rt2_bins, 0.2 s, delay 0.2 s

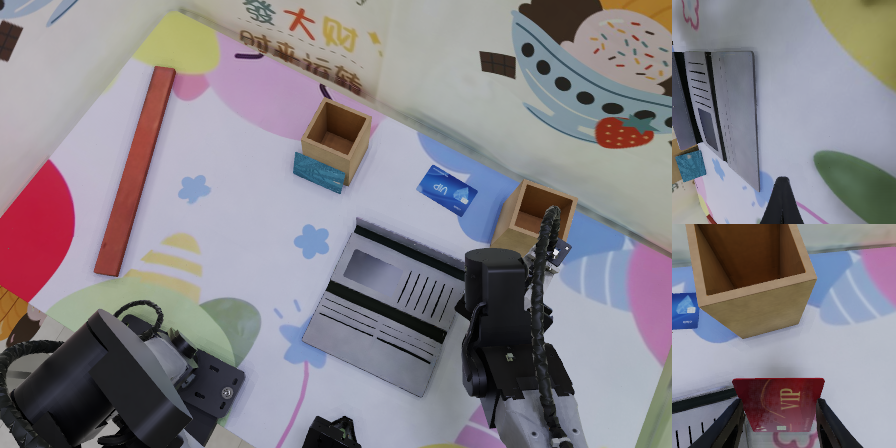R 288 -149 86, 61 -15 -78, -20 -98 3, 52. L 35 -23 48, 64 -6 -77, -77 -5 -63, 0. Camera 55 1 811, 28 14 -95, 44 -90 0

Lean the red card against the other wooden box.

0 129 122 122 126 111 141 130 128 128 128 128 128 128 255
